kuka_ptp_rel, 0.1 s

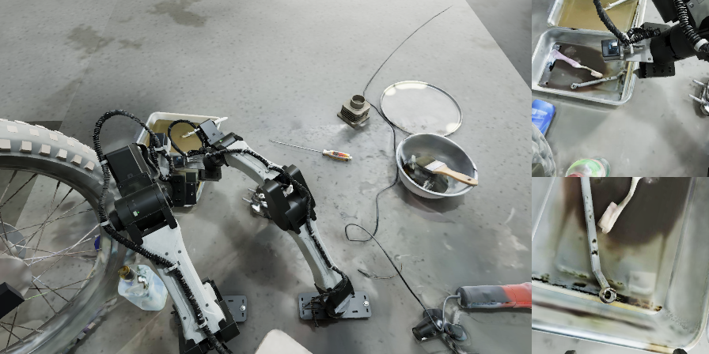R joints 39 133 117 -44 -15 -56, 415 222 107, 21 51 -83, 95 9 30, 54. L joints 29 60 96 -84 16 23, 203 232 371, 70 5 -71, 1 -100 -7, 94. Camera -190 20 968, 56 -1 -83, -3 -100 -1

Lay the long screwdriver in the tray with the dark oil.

R: PTP_REL {A1 -1.28, A2 -0.74, A3 -0.52, A4 -0.73, A5 -0.73, A6 -0.71}
R: GRIP(54.4)
